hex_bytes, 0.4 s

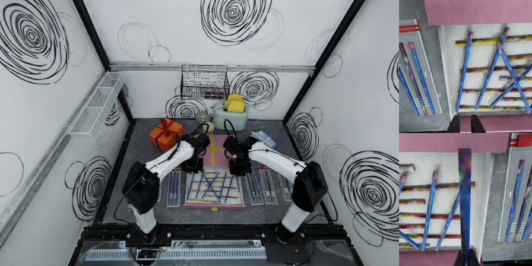R 209 769 367, 3 100 -4, 100 -3 0, 6. L -20 756 377, 0 100 1, 100 0 -5, 11. Camera 884, 2 77 64, 100 -2 0

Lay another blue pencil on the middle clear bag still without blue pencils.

7FD7FF80280E7FF7FEFFF8067FB80980280980BE49
